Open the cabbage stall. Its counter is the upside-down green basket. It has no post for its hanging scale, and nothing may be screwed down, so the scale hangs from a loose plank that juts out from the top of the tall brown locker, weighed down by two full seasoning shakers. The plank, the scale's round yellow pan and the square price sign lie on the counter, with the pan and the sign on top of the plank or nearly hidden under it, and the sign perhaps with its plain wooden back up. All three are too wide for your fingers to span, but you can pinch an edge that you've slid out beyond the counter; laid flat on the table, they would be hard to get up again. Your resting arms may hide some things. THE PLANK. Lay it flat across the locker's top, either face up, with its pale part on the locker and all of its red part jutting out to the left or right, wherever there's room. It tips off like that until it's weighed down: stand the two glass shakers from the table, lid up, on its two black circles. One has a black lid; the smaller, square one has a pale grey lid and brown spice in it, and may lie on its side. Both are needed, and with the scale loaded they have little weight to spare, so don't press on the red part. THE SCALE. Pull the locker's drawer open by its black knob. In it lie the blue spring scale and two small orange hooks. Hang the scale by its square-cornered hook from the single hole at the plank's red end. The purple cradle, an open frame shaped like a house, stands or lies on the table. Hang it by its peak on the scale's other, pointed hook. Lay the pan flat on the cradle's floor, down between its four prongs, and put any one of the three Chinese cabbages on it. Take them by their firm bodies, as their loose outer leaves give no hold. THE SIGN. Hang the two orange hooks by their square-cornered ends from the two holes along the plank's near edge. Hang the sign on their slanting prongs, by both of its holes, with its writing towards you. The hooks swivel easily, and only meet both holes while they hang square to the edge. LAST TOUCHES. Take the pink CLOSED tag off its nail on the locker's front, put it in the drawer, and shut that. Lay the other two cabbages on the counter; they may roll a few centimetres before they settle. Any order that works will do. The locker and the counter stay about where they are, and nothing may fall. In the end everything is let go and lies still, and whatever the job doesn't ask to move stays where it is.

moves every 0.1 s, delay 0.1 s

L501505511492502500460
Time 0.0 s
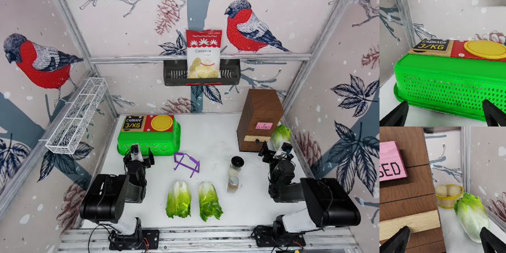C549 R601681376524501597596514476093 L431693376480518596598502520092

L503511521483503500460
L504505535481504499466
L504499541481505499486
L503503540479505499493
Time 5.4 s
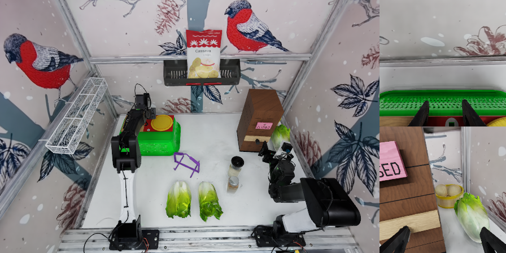C549 R601681376524501597596514476093 L434693446500568574600501499040

L501508486500500500500
L501507480
L501506472
L501507467495500500500
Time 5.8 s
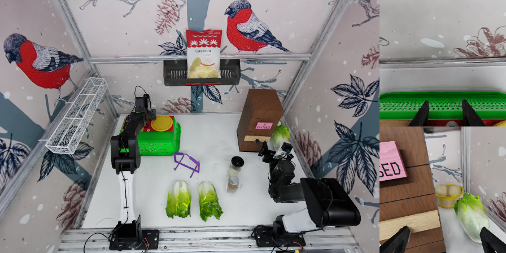C549 R601681376524501597596514476093 L434694445500564577600501499040

L500507464494500500500
L500508462493499500500
L500508461493499500500
L500509461493499500500
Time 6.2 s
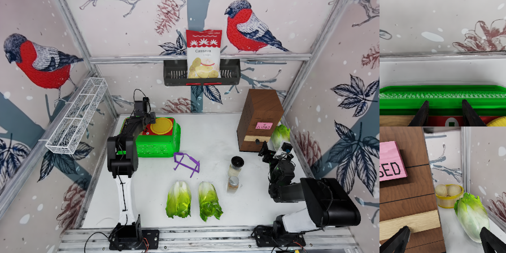C549 R601681376524501597596514476093 L434694438500564577600501499040

L499509460493499500500
L499510460493499500500
L499510459493499500500
L498512458492499500500
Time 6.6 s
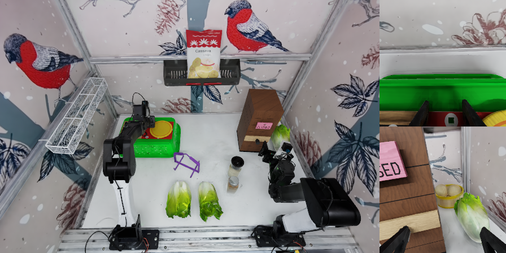C549 R601681376524501597596514476093 L435693430500564577600501499040

L498513457492499500500
L498513465492499500500
L498513473492499500500
L498511480491499500500
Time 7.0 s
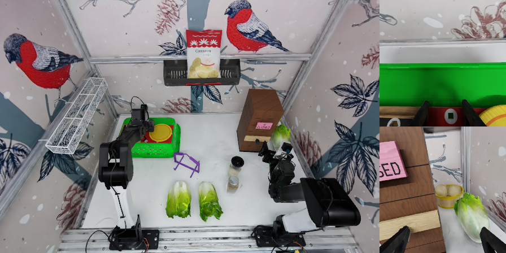C549 R601681376524501597596514476093 L435693424500564577600501499040

L499509480491499500500
L499507480491499500500
L499504479490499500500
L499497480490499500500
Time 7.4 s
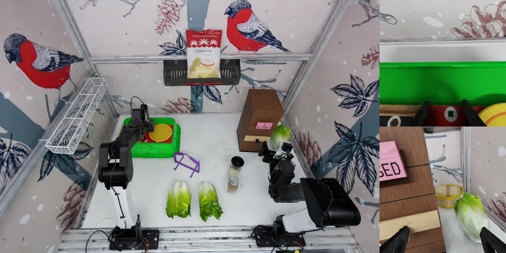C549 R601681376524501597596514476093 L435693423500565576600501499040

L498490480491499500500
L498475484494499500500
L498459489497499500500
L499460492
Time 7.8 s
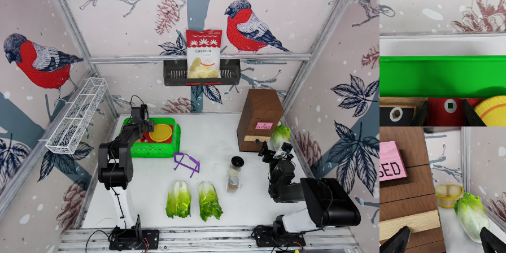C549 R601681376524501597596514476093 L434690422500570571600501499040

L499466492
L499479489
L499487489
L499488490
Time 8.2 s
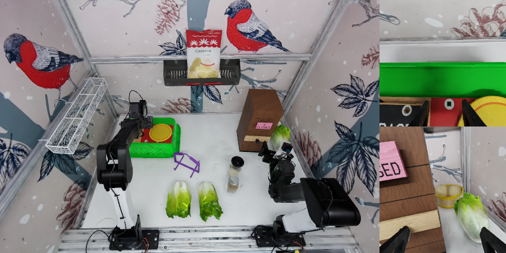C549 R601681376524501597596514476093 L434686421500570571600501499040

L499486492
L499486494
L499489496
L499496497
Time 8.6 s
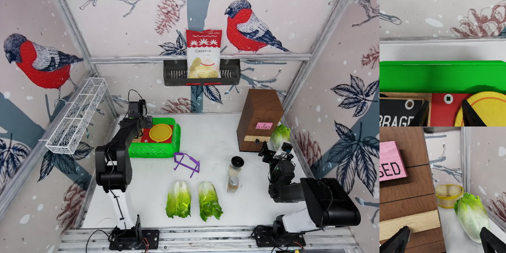C549 R601681376524501597596514476093 L435682420500569572600501499040

L499503499
L499506499
L500505499
L500505499
L500505499
L500505500
L500505500
L500504500
L500504500
L500503500
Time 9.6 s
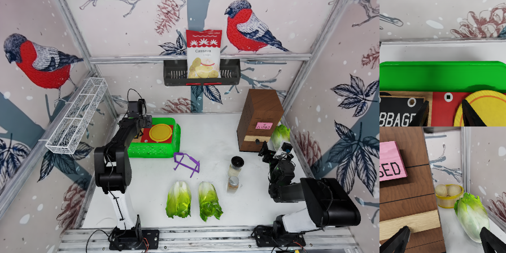C549 R601681376524501597596514476093 L434682419500570572600501499040

L500502501
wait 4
L502511499492500500500
L503520498483500500500
L504523504478501500500
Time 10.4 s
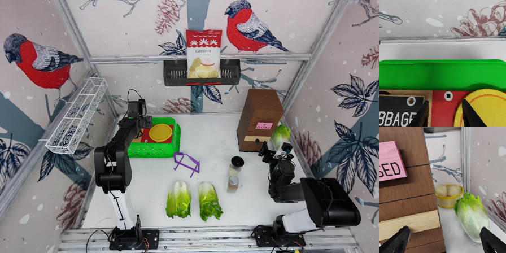C549 R601681376524501597596514476093 L434684419500573568600500499040

L504523507475501501500
L504518510480501501500
L504515510484500501500
L503517504489500501500
